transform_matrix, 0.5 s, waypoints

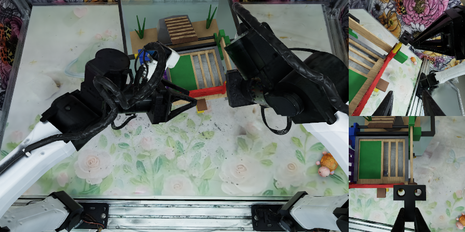R 268 -130 309, 49 9 -87, 18 -98 0, 14. L 240 -13 298, 17 -92 -35, -74 -36 56, 41. Camera -1 3 844, 34 2 -94, 1 -100 -2
right matrix: 0.854 0.175 0.491 0.268 0.152 -0.985 0.086 -0.130 0.498 0.001 -0.867 0.309; gripper: 0.014
left matrix: 0.644 -0.745 0.174 0.240 -0.164 -0.357 -0.920 -0.013 0.747 0.564 -0.352 0.298; gripper: 0.041

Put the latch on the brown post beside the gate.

right matrix: 0.853 0.177 0.492 0.269 0.152 -0.984 0.091 -0.128 0.500 -0.003 -0.866 0.305; gripper: 0.000
left matrix: 0.641 -0.747 0.175 0.240 -0.168 -0.359 -0.918 -0.013 0.749 0.559 -0.355 0.297
